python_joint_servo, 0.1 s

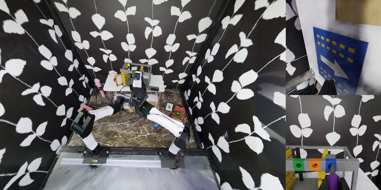R joints 58 93 95 21 66 -22, 352 -43 503, 97 -18 15, -18 -98 1, 18. L joints -28 100 60 -5 -22 71, 429 152 99, 74 2 -67, -67 0 -74, 0. Camera -125 -57 908, 64 0 -77, 2 -100 2
right.servo_j([1.010, 1.625, 1.660, 0.366, 1.148, -0.382])
right.gripper.move(0.018)
left.servo_j([-0.492, 1.749, 1.045, -0.096, -0.377, 1.238])
left.gripper.move(0.000)

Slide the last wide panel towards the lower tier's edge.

right.servo_j([1.001, 1.636, 1.667, 0.354, 1.135, -0.355])
right.gripper.move(0.000)
left.servo_j([-0.443, 1.873, 1.231, -0.165, -0.317, 1.275])
